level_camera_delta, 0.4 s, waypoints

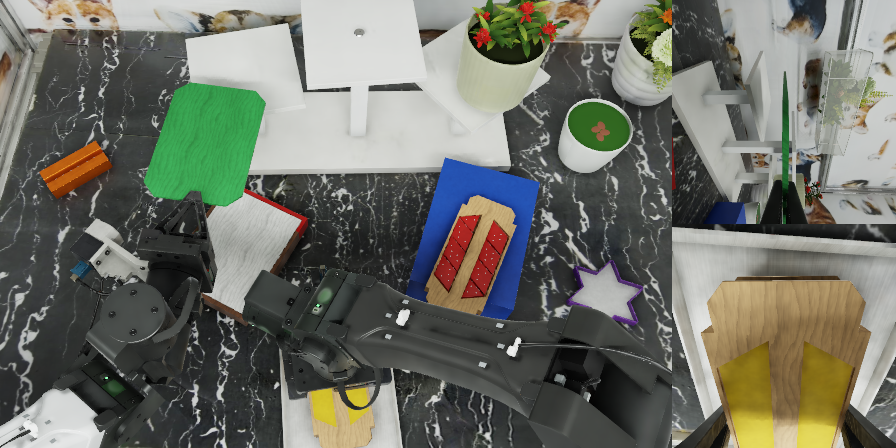R -6 799 178, 0 100 -1, 99 1 15, 76. L -168 625 336, 10 4 99, 4 -100 4, 3. Camera 836, -1 90 44, 100 1 0

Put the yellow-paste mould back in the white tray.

R500500500500499500488 L500500500501500500497
